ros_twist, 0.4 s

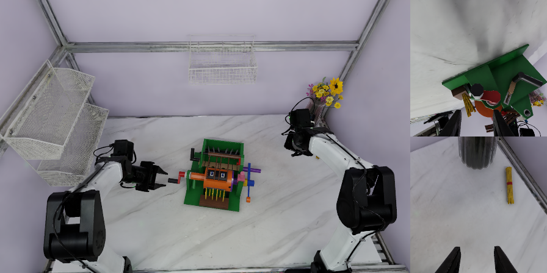R 445 -330 136, 49 -34 -81, -49 -87 7, 36. L 327 201 101, 24 -66 -71, 88 -17 45, 37. Camera -116 60 878, 64 -2 -77, -2 -100 0

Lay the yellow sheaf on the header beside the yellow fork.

right_twist: {linear: {x: 0.018, y: -0.102, z: -0.050}, angular: {x: 0.06, y: 0.00, z: -0.04}}
right_gripper: {position: 0.036}
left_twist: {linear: {x: 0.000, y: 0.000, z: 0.000}, angular: {x: 0.00, y: 0.00, z: 0.00}}
left_gripper: {position: 0.038}
